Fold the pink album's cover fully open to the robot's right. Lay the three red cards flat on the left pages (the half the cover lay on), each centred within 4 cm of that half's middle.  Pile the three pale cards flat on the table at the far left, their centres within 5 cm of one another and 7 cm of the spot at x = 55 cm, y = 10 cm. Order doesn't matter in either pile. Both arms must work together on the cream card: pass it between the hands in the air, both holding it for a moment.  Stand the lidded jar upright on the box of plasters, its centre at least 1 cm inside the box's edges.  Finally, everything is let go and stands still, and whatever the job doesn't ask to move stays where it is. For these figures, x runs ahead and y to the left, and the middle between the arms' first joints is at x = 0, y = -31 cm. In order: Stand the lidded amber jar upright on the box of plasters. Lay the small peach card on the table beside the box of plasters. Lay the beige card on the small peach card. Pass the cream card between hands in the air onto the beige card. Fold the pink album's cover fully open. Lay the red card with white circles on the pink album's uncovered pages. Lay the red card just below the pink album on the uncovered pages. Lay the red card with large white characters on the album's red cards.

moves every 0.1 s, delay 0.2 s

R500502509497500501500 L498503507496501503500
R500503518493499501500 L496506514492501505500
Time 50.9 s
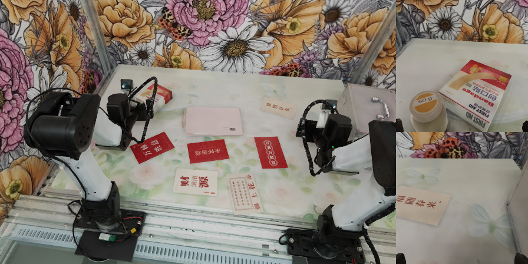C549 R603658397520532592598496480095 L445654422505525597600498496095

R500504538485498503500 L493508526485504509500
R498505552478497504500 L488510533479506513500
R494507555469495506460 L482515530470509515500
R489515547460494508460 L480522521462512517500
R486524527456495509460 L479529505457516515500
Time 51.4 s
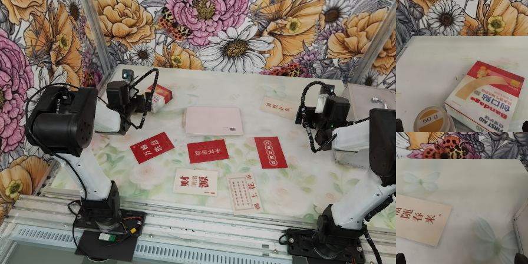C549 R604653415518544588598496482077 L441653433503538592600507493095

R484533509454495509460 L479533491454518512500
R485549488461496508460 L482536476454519507500
R488557479469498506479 L486534467456519503500
R491554476478499504500 L492529463462518500500
R493541485487499503500 L495522463468516497500
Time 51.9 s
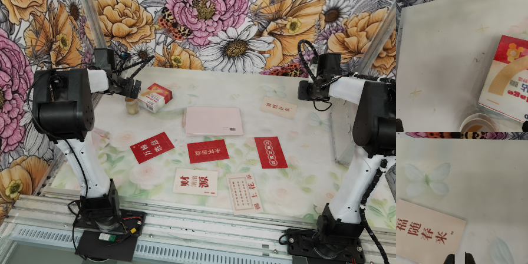C549 R601657427509575566599498489005 L429656438507575566595515473095

R495524492493499502500 L499515467475513496500
R496514495496500502500 L501509473481511495500
R496510497 L503505480488508496500
R497509497 L504503487492505496500
R497509497 L504502492495503497500
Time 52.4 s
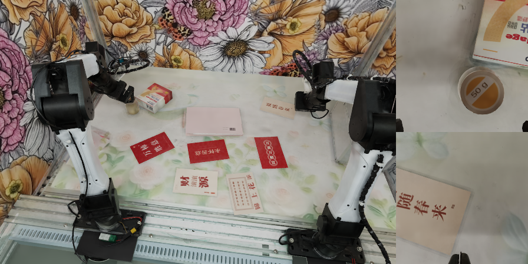C549 R600665424508581558599498489004 L426661429514590541591505458095

R497509497 L503500496497502497500
R497509497 L502499498498502497500
R497509497 L502499499499502497500
R497509497 L502499500499502497500
R497508498 L502499500
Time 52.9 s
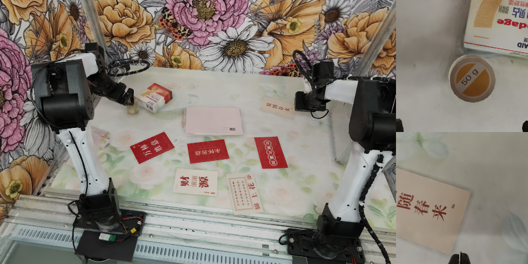C549 R600665424508581558599498489004 L427662427516591538590502457095

R498505498
R499501499
hold
hold
hold
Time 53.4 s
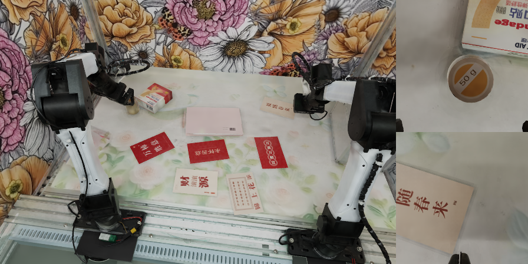C549 R600667423507582557599499489004 L427661427517591537590501456095

hold
hold
hold
hold
hold
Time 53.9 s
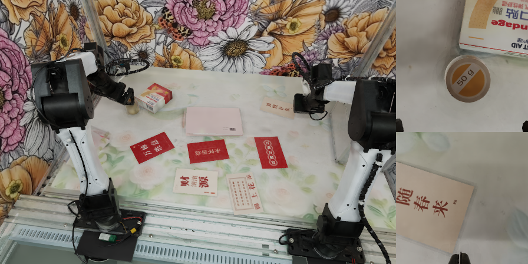C549 R600667423507582556599499489004 L428661427519591537589500455095

hold
R501501502
R502504502
R503507503502499499500
R504508503
R505510503
R506509505
R506509505503499499500
R506508505503499499500
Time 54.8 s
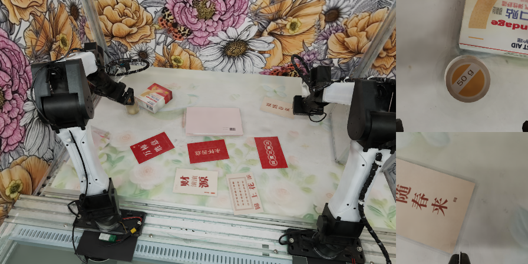C549 R599670423507583556599499489004 L428661427519591537589500455095

R507508505503499499500
R508508506503500499500
R509509506503500499500
R508509504503500499500
R507509503
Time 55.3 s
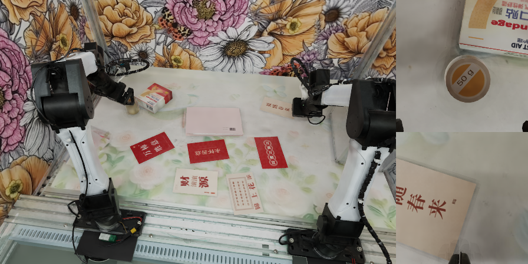C549 R600673424506582557599500490004 L428661427519591537589500455095

R506509502501499499500
R506507503
R506508502
R506507502500500499500
R506506502
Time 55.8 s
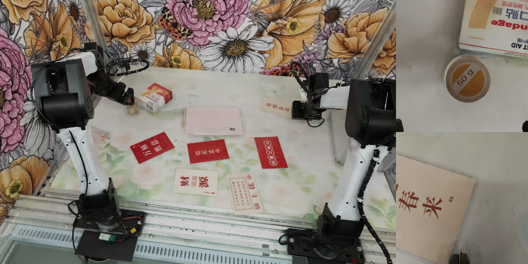C549 R600676423506582556599500490004 L428661427519591537589500455095

R505508501
R505509501499500499500
R505508502
R505509501
R505509501499500499500
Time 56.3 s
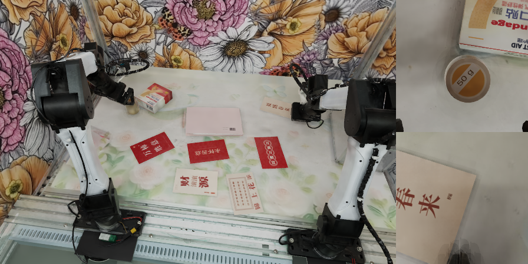C549 R600679423506583555599500490004 L428661427519591537589500455095

R500500500500500500500
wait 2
R503501499
R501506500
R498512500
R490515503
R484517506
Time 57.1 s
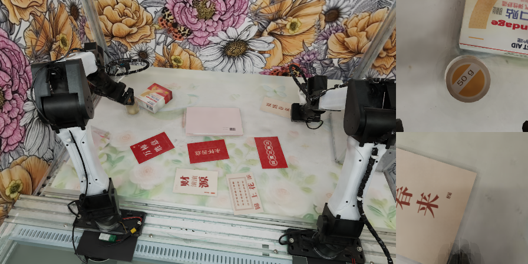C549 R600679423506583555599500490004 L428661427519591537589500455095

R474519508
R469521509
R467522508496501500500
R500500500500500500500
R500500500
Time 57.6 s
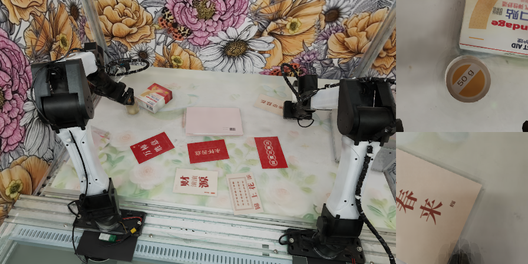C549 R593679428505581559600500491004 L428661427519591537589500455095

R509500494
R508501494
R508501494
R507501494
R507501494
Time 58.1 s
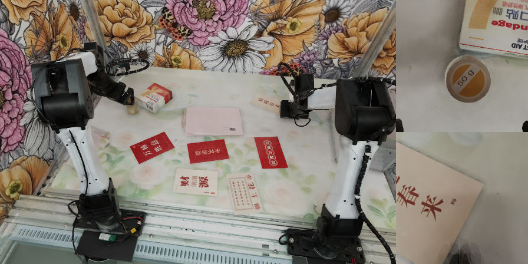C549 R591679429504580560600502492004 L428661427519591537589500455095

R507501494
R507501494
R506501495
R504501496
R502501497
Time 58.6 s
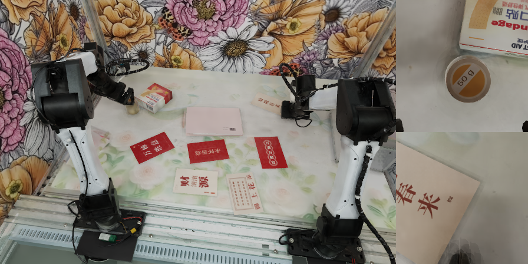C549 R592679428504580560600502492004 L427661427519591537589500455095

R502501497
R503496497 L504506503
R505491496 L509513507
R504482496 L513524512
R503473498 L516534514
R500465503501499499540 L516538514
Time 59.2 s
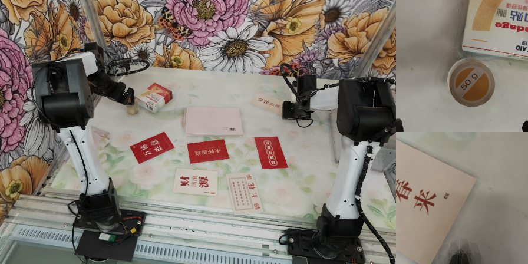C549 R593679426504582558600501491004 L428663429518591538590501456095

R499457510504498499540 L513538512
R496457520504489499540 L509530508
R493463524502480499540 L508523505
R490474526501470500540 L507514502500499499460
R485489525498463501524 L506510499500500499460
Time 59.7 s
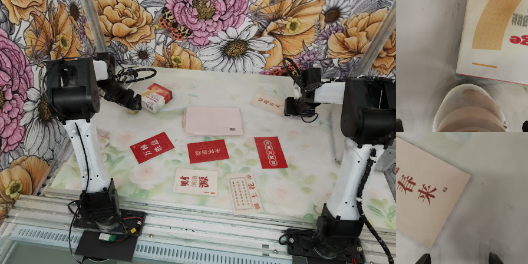C549 R594670427502583555600499497071 L431676434518591537590500456095

R481507519496457502509 L506508497499500499466
R479514515497455503500 L505508495498500499486
R478511511501454505500 L506509493497500499491
R478504511505454507500 L506509494497500499492
R479499510508458509500 L506509494497500499492
